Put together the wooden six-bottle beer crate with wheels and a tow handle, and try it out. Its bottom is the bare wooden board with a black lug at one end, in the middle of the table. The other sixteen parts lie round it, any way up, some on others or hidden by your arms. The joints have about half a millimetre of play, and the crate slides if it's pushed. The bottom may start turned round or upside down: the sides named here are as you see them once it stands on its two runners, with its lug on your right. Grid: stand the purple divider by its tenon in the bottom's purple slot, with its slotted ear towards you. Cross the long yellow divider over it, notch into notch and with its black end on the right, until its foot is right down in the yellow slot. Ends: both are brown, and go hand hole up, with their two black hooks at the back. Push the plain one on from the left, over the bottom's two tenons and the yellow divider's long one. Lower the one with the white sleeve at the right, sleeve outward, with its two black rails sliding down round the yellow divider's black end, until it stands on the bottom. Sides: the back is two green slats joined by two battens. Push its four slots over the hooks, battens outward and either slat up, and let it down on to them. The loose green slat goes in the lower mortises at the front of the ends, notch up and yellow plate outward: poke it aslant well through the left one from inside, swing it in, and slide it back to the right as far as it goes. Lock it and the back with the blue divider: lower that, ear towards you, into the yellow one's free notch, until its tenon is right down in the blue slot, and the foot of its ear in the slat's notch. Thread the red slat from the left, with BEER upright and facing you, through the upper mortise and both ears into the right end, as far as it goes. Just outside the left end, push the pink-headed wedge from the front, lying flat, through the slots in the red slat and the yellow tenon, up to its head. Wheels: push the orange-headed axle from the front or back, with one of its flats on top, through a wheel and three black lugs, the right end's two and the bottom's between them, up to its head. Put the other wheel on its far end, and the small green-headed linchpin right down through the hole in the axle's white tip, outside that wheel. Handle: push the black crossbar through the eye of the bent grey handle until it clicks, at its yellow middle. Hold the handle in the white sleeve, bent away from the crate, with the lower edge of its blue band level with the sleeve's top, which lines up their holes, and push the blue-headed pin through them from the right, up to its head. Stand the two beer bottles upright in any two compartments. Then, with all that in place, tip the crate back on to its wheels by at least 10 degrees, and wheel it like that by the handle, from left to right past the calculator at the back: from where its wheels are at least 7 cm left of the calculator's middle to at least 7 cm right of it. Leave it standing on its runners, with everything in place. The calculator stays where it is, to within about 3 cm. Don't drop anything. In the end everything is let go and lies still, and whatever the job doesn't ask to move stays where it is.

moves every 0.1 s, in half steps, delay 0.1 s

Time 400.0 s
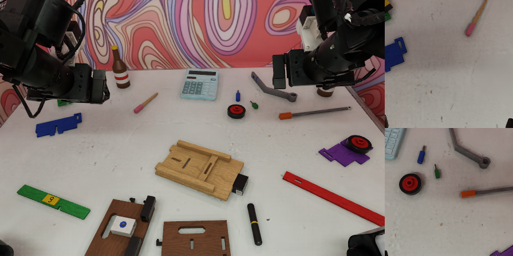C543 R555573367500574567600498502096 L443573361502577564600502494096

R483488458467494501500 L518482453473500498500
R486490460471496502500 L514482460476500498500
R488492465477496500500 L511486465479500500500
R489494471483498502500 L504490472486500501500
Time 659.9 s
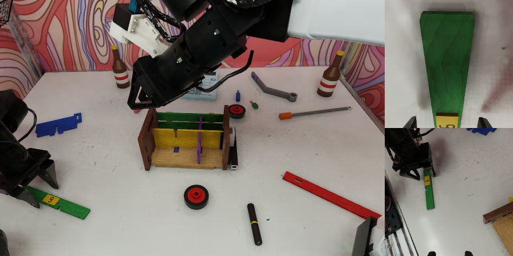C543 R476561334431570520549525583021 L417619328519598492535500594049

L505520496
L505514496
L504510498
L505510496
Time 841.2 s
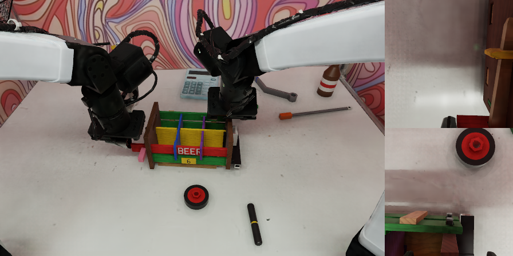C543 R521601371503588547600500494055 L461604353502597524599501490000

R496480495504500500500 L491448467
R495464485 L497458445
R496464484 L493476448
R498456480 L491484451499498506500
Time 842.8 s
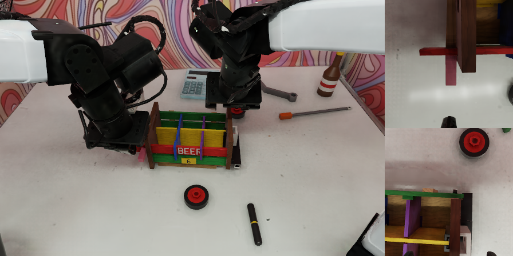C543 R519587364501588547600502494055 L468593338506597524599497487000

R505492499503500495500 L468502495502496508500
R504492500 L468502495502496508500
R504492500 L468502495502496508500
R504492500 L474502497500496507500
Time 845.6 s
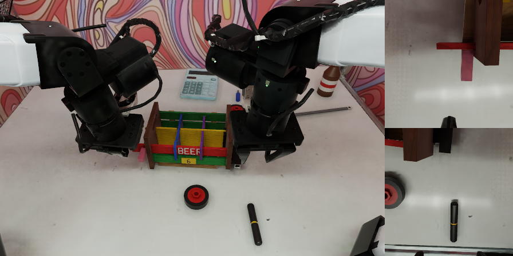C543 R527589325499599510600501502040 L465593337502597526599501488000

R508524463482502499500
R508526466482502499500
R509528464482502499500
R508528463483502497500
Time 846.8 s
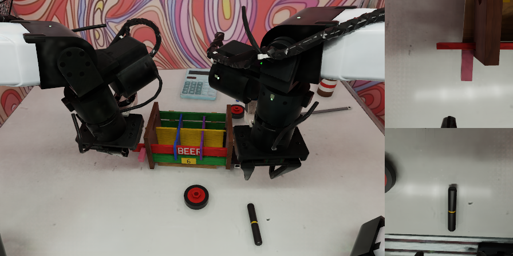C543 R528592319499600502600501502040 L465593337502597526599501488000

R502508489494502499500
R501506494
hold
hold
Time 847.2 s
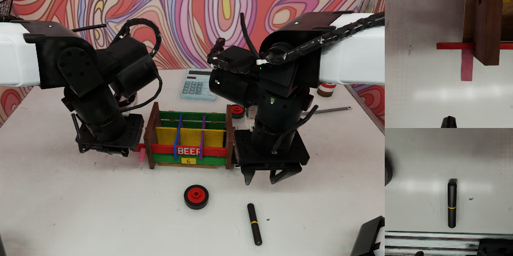C543 R528594317499600500600501501040 L465593337502597526599501488000

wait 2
R502524501
R502546504
R501570505
R495580513
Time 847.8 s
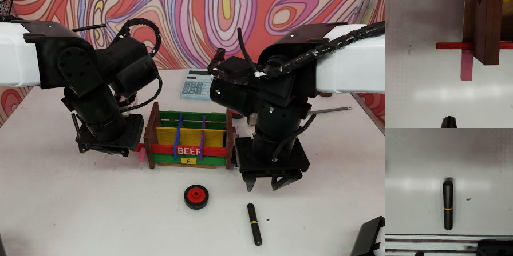C543 R530598316501600498600499501040 L465593337502597525599501488000

R490578517504500505500
R485570521505498507500
R482558522507498508500
R482548522507498508500
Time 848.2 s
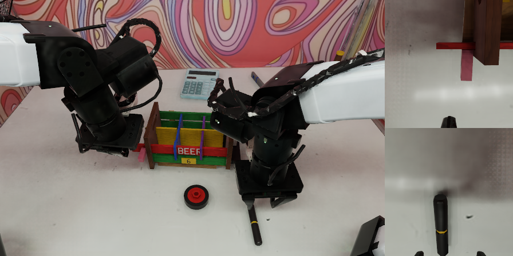C543 R531611315503600496600497501040 L465593337502597525599501488000

R485536521508498507500
R489528519506498506500
R490524517504498505500
R494524515
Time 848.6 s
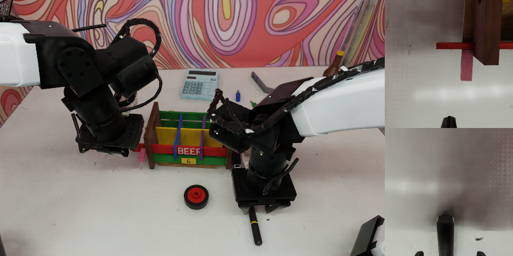C543 R529617316501600497600499501040 L465593337502597525599501488000

R495522513
R496518511
R496516511
R497518510
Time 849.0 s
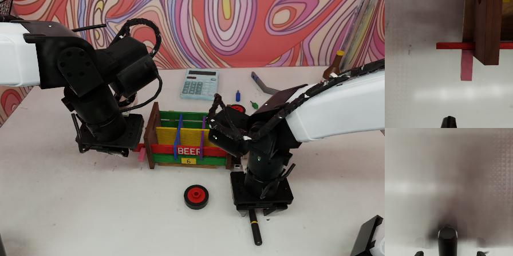C543 R529620317500600498600500501040 L465593337502597525599501488000

R499518509
R499512509
R498506511
R497504510
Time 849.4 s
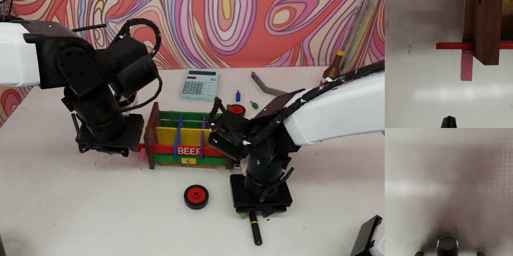C543 R529622316500600498600500501040 L465593337502597525599501488000

R497504510
R498504511
R498504511
R497504510
R498504508
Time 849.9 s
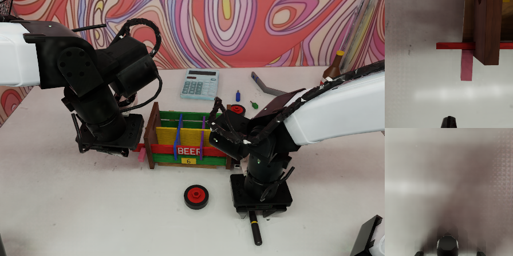C543 R529622317500600497600500501040 L465593337502597525599501488000

R500504507
R500504507
R500504507
R499504506
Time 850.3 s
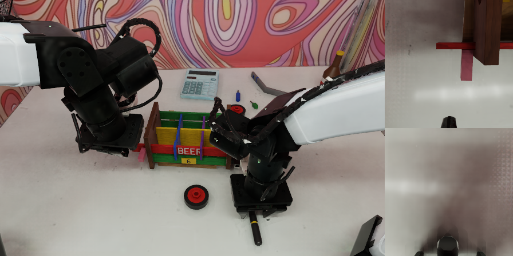C543 R529622317499600497600501502040 L465593337502597525599501488000

R500504507
R500504507
R500504507
R500504507
R500504507
R500504507503502499460
R499504506503500499460
R502504504503500499483
R502504501501500498488
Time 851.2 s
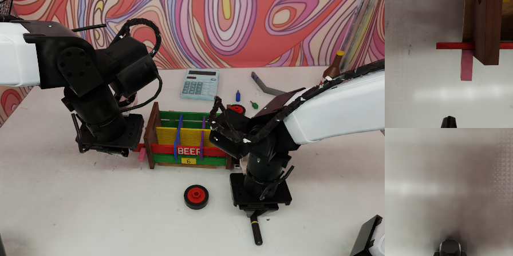C543 R529622317499600498600501502013 L465593337502597525599501488000

R502504501501500498488
R502504501501500498488
R502504501
R502504501
R502504501
R502504501
R502504501
R502504501
R502504501
R502504501
R502504501
R502504501
R502504501
R502504501
R502504501
R502478501
R503450499500500500490
R527446513
R554444522
R571456521
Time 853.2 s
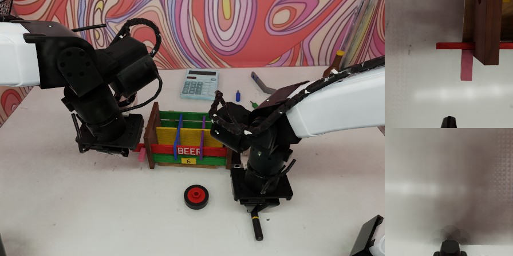C543 R530619319499600498600501500013 L465593337502597525599501488000

R574472515499494497490
R570486511498490496490
R563494507498490496490
R552496502498488496490
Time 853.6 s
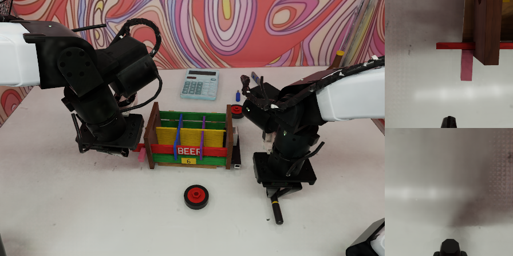C543 R541616325498600499600502497013 L465593337502597525599501488000

R532504498498488499490
R516510493500490500490
R508514491500492500490
R501512494
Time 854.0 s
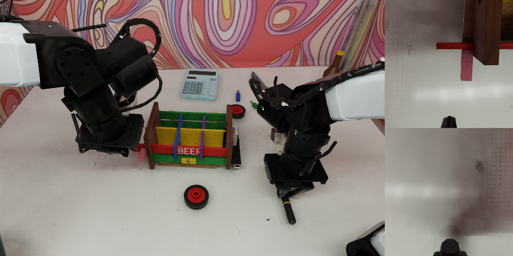C543 R546618325499600497600501500013 L465593337502597525599501488000

R500510500
R500508500
R501510498
R501510498
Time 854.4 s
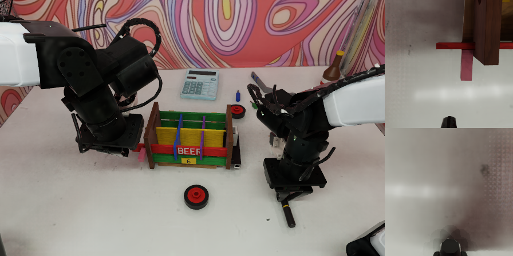C543 R546621325499600498600501502013 L465593337502597525599501488000

R502508497
R500502496
R500500496
R500500496
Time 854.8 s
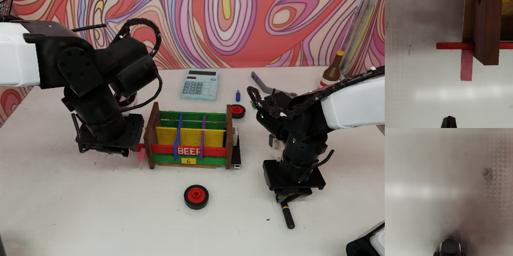C543 R546622325499600498600501502013 L465593337502597525599501488000

R503500495
R501500494
R501500494
R501500494
R501500494
R503500495
R503500495
R501500494
R501500494
R501500494
R501500494500500500540
R501500494500500500540
R505500496499500497532
R512502488497500494505
R512502488497500494500
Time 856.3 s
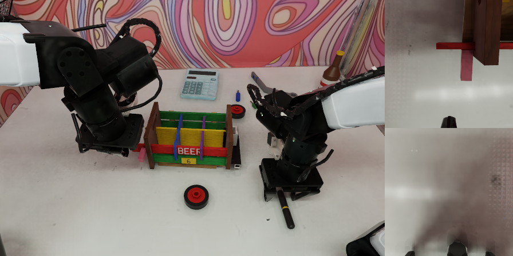C543 R545622326496600500600504502054 L465593337502597525599501488000

R512502488497500494500
R512502488497500494500
R509502489
R509502489
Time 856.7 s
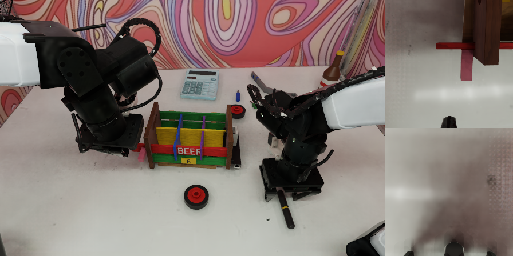C543 R546622326498600500600502502055 L465593337502597525599501488000

R506502490
R503500490
R502500489
R501480494
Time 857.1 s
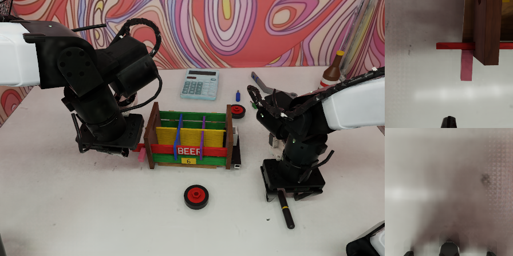C543 R547622326499600500600501502055 L465593337502597525599501488000

R499458497
R494426515498500503500
R481398544506500506500
R471382582516500509500
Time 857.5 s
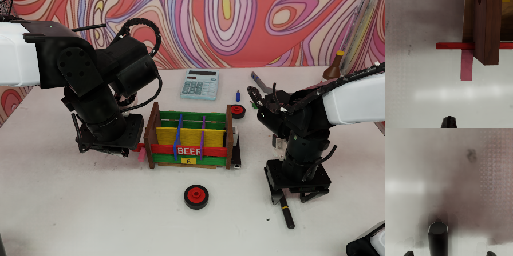C543 R548618324503600495600498502055 L465593337502597525599501488000

R469384597516500509500
R470398607513500505528
R470408612510500503528
R471424606511500504515
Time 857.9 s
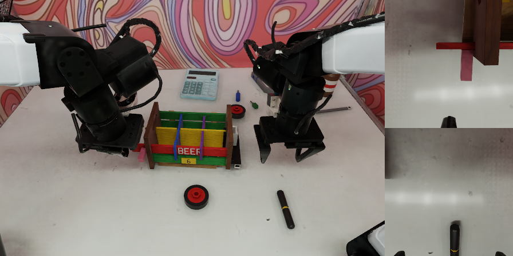C543 R544602340501600502600499500075 L465593337502597525599501488000

R473434598511500504500
R476444588510498506500
R481458565509498505500
R480464570512498507500
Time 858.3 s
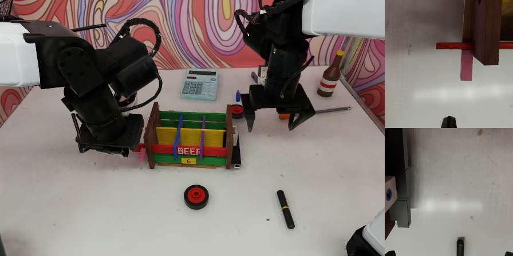C543 R541594354502600505600498499083 L465593337502597525599501488000

R476466576512500507500
R470462598517500507500
R475468583515500506500
R476474581515498506500
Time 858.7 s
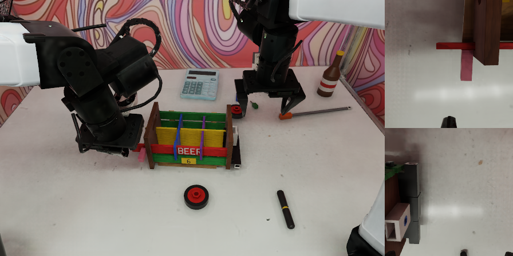C543 R538591364502600508600498499083 L465593337502597525599501488000

R476478585515500506500
R472480604517500507500
R478484582515500506500
R479488576514498508500
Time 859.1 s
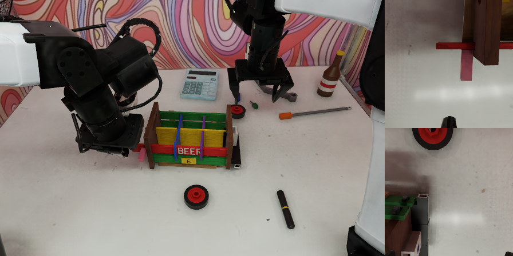C543 R536591375503599511600498498083 L465593337502597525599501488000

R479488571514498508500
R477488579517498507500
R478492573517498507500
R480490562514498508500
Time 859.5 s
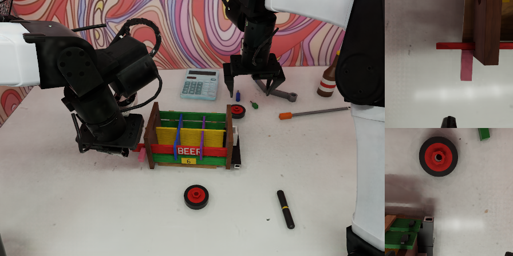C543 R534592383503599513600497498083 L465593337502597525599501488000

R482484550514500508500
R483484548514500508500
R487486543514500508500
R485490545514500508500
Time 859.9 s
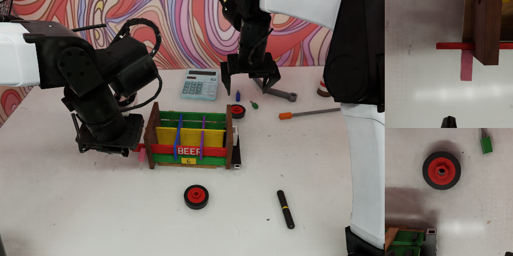C543 R533594387503599514600497498083 L465593337502597525599501488000

R484492547514500508500
R483490548514500508500
R482488550516498509500
R484486547516500509500
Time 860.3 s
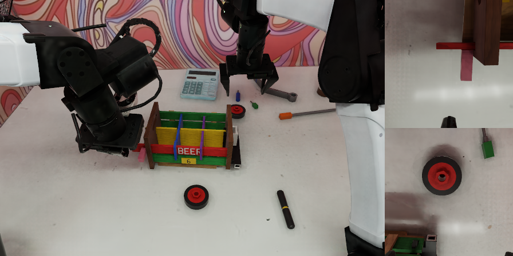C543 R533595388504599514600497498083 L465593337502597525599501488000

R486484540514500508500
R487482539514498508500
R486480536513498510500
R487480534513498510500
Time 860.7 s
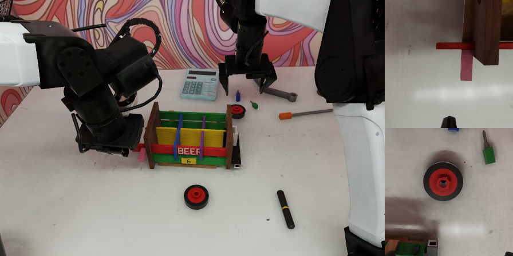C543 R532596390504599514600496498083 L465593337502597525599501488000

R487480534513500510500
R488484525511500509500
R488492516506498506500
R490498506
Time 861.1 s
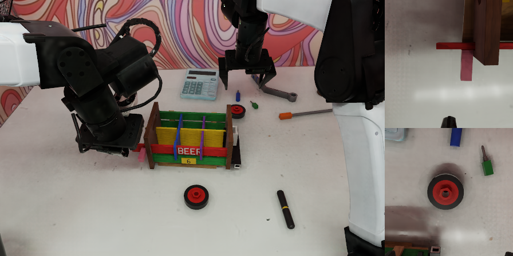C543 R532594393502598519600499497083 L465593337502597525599501488000

R494498503
R496500500
hold
hold
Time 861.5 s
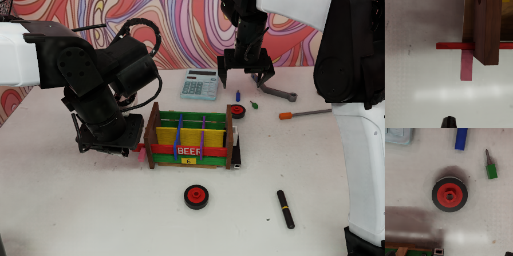C543 R531593394500598520600500498083 L465593337502597525599501488000

hold
hold
R514500499499510502460
R528502500498518503460
R550502501499534506471
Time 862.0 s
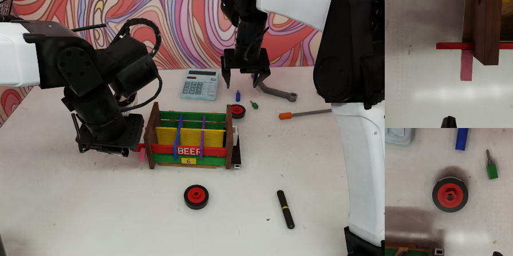C543 R531593394500598520600501497054 L465593337502597525599501488000

R566502499498546508490
R575502495498552508495
R574492492499554509500
R571482493503556511500 L520492486505502499530
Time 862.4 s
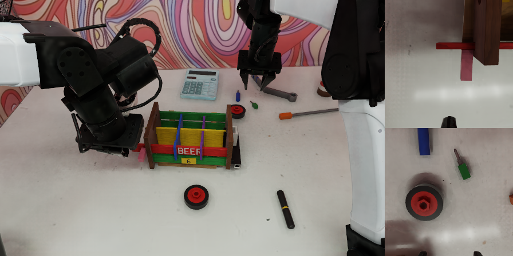C543 R541597395502599516598502478035 L465593337502597525599501488000

R570474492505556512500 L539484472511504497530
R561470491506552510500 L557478457519506495520
R553474492506546510500 L565474452526504492500
R545478489504542509500 L563474456531498490500
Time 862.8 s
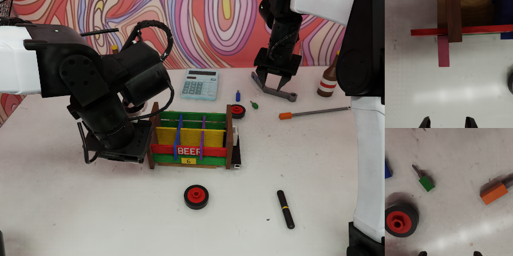C543 R553597396502599516589506454035 L471592331505596529598500483029

R530480488503530506500 L541480478525492494500
R530478488503530506500 L542480480526492492500
R535478488503532506500 L548478477527492490500
R542478487503536506500 L562478465531496490500
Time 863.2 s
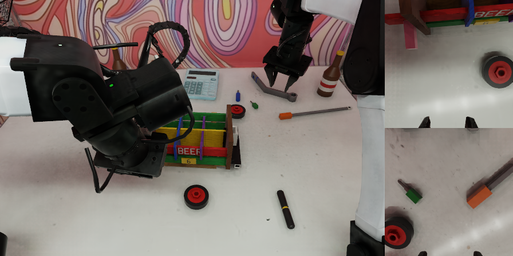C543 R558597396501599515581508441035 L479589324509592539598499480029

R538478487502530504500 L551484472525496494500
R536478486502530504500 L548488477526492495500
R536478486501530505500 L552488475528492496500
R542478487501534505500 L562484465532494493500
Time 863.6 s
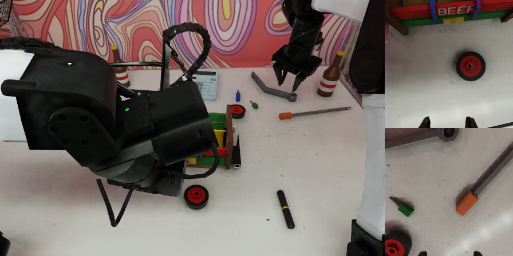C543 R564597397502599515572509431035 L488586316514587548597496478029

R537478489502530504500 L547490472525496496500
R535476488502530504500 L543488474526494495500
R534476490501532505500 L547486472529494494500
R541476489501534505500 L559482463534496494500
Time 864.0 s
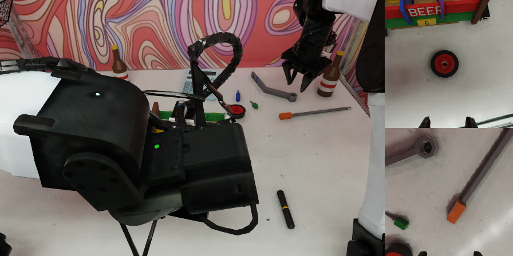C543 R570597397502599515562511422035 L498584309519580557597494476029

R536478491502530504500 L543490470527498497500
R536482491501530505500 L540488475529496498500
R536486491500530504500 L541486473532496498500
R540486491499534506500 L556482463534498497500
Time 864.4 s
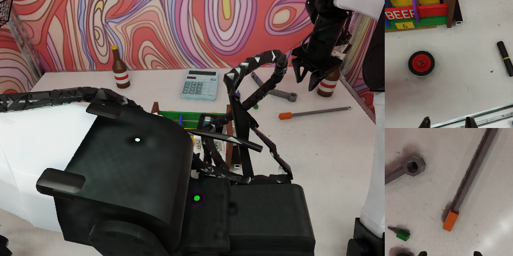C543 R575596397501599515550513414035 L507581302523573565596493474029

R535488492500528504500 L540490468529500498500
R531494490497528505500 L533492475528498500500
R528502488495528504500 L524490482528498500500
R527502490495526504500 L530490480528498500500
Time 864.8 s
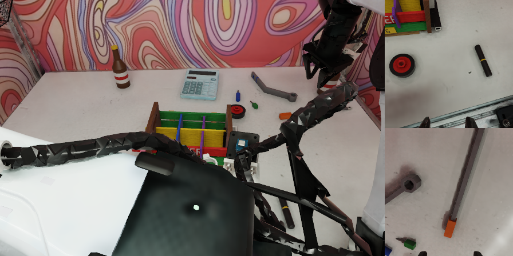C543 R581594397501599517539515409035 L516579295526565571596492472029

R527504490495524504500 L525496480526500503500
R522502490495522504500 L519498483523500504500
R515502490495516504500 L508498493519500504500
R512502491496514502500 L505500496518500506500
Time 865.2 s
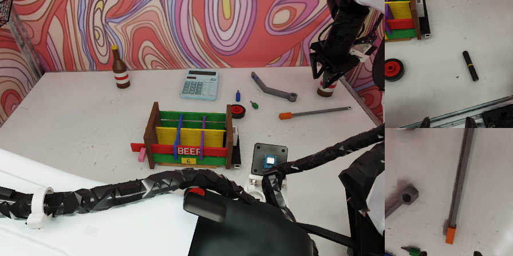C543 R585594397501599516529515406035 L521577291528559575595491472029

R511502490496514502500 L505500496518500506500
R512502491496514502500 L509502492518500506500
R515502490496514502500 L511506490518502506500
R515502490495514501500 L509506489518502506500
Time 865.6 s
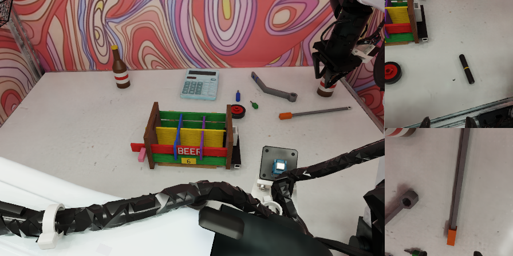C543 R587594397501599516525516405035 L523576290529557577595491471029

R513502489495514501500 L508504491516500505500
R508502491495512501500 L505504496515500506500
R506502490495508501500 L501506498512500507500
R504502489495508501500 L495508501512500507500
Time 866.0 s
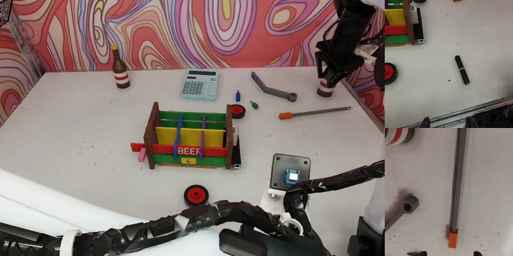C543 R588594398501599516522515404035 L525576289529555579595491471029

R504502489496506500500 L497510501512500507500
R504502489496506500500 L497510501512500507500
R504502489496506500500 L497510501512500507500
R503502490497506501500 L498508499509502508500
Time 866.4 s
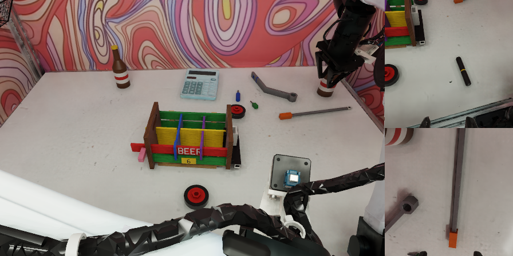C543 R588594397501599516521515403035 L525576289528553580595492471029

R502502492 L498504499505502503500
R503502495
R501502494
R500502496
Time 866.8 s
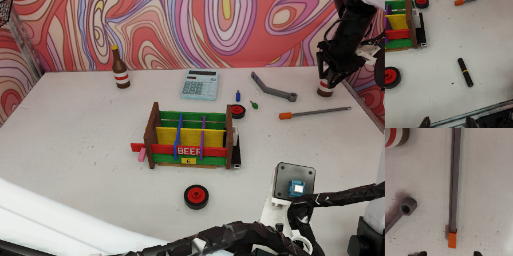C543 R589594397501599515518514403035 L525577289528551581595495470029

hold
hold
R500496500
R500496500
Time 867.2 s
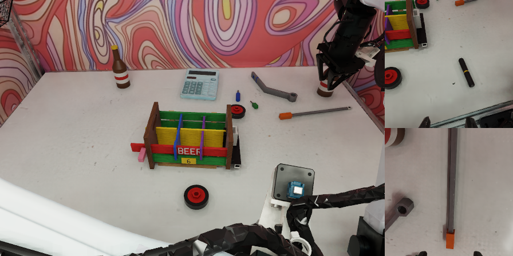C543 R589595396501599514518513403035 L524577289528551581595496470029

R502494501
R501492503
R501492503
R501492503 L498496499
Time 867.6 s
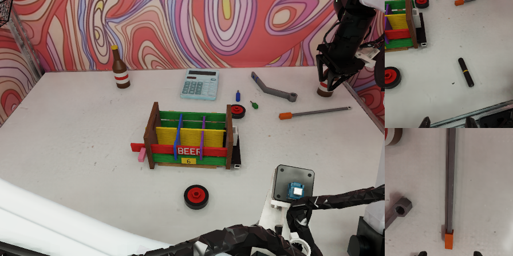C543 R588595396501599513518513402035 L524577289528551581595495470029

R501516505498500499500 L497496501
R502540508493500500500 L497496501
R503570511487500502500 L497496501
R504598514480502502500 L500494500
R504608514477502503500 L500494500
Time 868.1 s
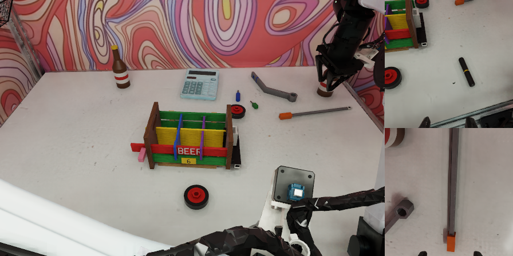C543 R589598397500599512518512402035 L524578289528551581595496470029

R505602515480502502500 L500494500
R505576515487502502500 L500496500
R504558516493502500500
R504544514
